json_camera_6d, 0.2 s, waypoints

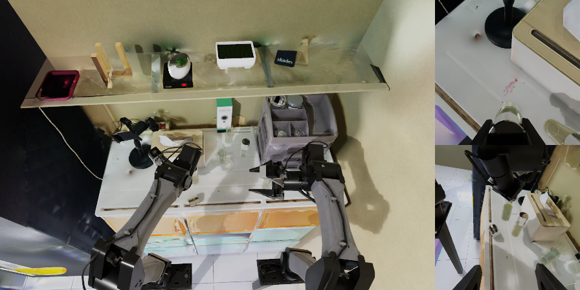R 110 108 746, -93 4 37, 9 -93 34, 58. L -179 110 861, -42 5 90, 73 -57 37, 32. Camera 903, 0 -55 -84
{"right": {"position": [0.110, 0.108, 0.746], "rotation": [-0.361, -0.353, -0.863, 0.093, -0.934, 0.344], "gripper": 0.058}, "left": {"position": [-0.179, 0.110, 0.861], "rotation": [-0.535, -0.820, -0.205, 0.731, -0.570, 0.374], "gripper": 0.032}}

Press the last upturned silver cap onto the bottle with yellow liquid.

{"right": {"position": [0.110, 0.108, 0.746], "rotation": [-0.361, -0.353, -0.863, 0.093, -0.935, 0.343], "gripper": 0.058}, "left": {"position": [-0.175, 0.109, 0.865], "rotation": [-0.561, -0.803, -0.202, 0.725, -0.594, 0.349], "gripper": 0.000}}
